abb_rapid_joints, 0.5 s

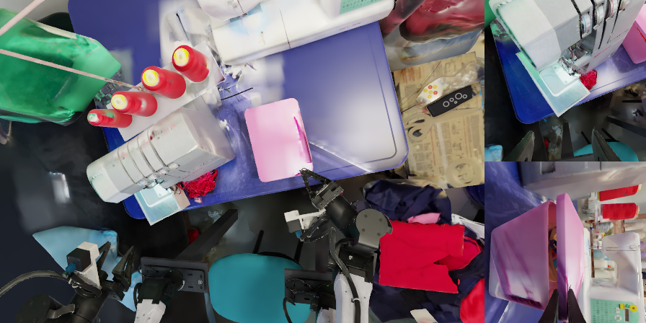R joints -14 85 25 31 -54 -102, 347 -176 123, 69 67 -27, 33 4 94, 8. L joints 4 49 72 -76 8 10, 197 223 280, 61 -9 -79, -14 -99 0, 55. Camera 449 -199 839, -10 24 -97, -3 -97 -24
T_ROB_R: MoveAbsJ [-14.1,85.1,25.1,31.0,-54.2,-102.2], vmax, fine, tool0;
T_ROB_R: g_MoveTo 7.7;
T_ROB_L: MoveAbsJ [4.5,49.3,71.9,-75.6,8.2,10.3], vmax, fine, tool0;
T_ROB_L: g_MoveTo 54.7;

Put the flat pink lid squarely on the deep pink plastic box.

T_ROB_R: MoveAbsJ [-14.0,83.8,25.6,28.6,-53.6,-102.6], vmax, fine, tool0;
T_ROB_R: g_MoveTo 17.7;
T_ROB_L: MoveAbsJ [4.4,50.0,71.9,-75.7,8.0,10.2], vmax, fine, tool0;
